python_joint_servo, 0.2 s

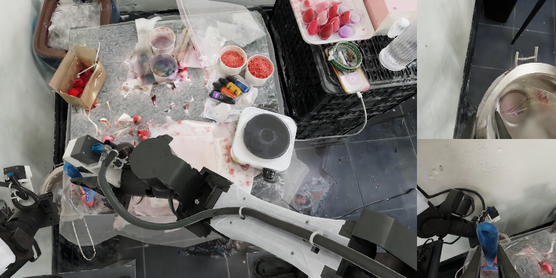R joints 53 96 44 34 -24 4, 221 183 174, 19 95 -27, 95 -24 -19, 16. L joints 40 99 10 29 19 26, 221 346 -51, 58 6 -82, 14 -99 2, 19. Camera 118 1 682, 28 -8 -96, -10 -99 5
right.servo_j([0.926, 1.672, 0.771, 0.594, -0.421, 0.066])
right.gripper.move(0.016)
left.servo_j([0.697, 1.721, 0.170, 0.510, 0.336, 0.462])
left.gripper.move(0.019)

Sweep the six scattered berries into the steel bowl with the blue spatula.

right.servo_j([0.930, 1.738, 0.850, 0.565, -0.457, 0.040])
right.gripper.move(0.000)
left.gripper.move(0.001)
